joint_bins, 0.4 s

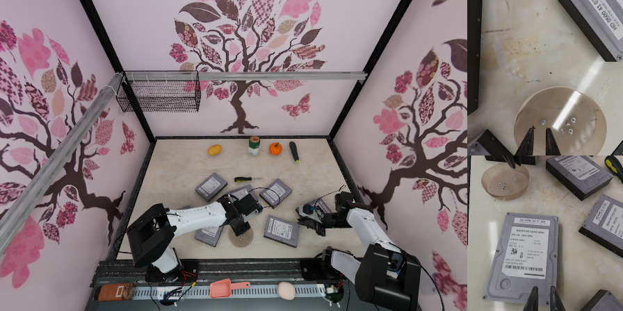R joints -18 63 30 -59 -51 -94, 164 -219 93, 21 74 -64, 97 -25 2, 12. L joints -60 90 55 -39 -1 3, 166 28 58, 16 -23 -96, -88 -47 -3, 13. Camera -128 65 880, 64 -1 -77, -1 -100 0

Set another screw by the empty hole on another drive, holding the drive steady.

129 129 127 130 129 130 34 129 135 127 128 129 129 33
